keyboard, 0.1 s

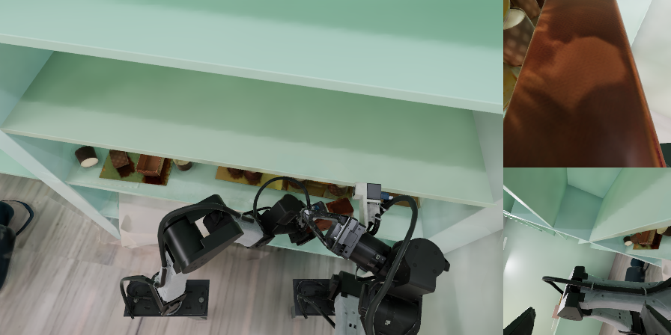R 114 539 193, -83 0 56, 19 94 29, 91. L 200 897 304, 79 57 23, 28 0 -96, 72. Camera 917, 1 88 48, 100 -2 0

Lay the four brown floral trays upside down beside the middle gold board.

L> z19
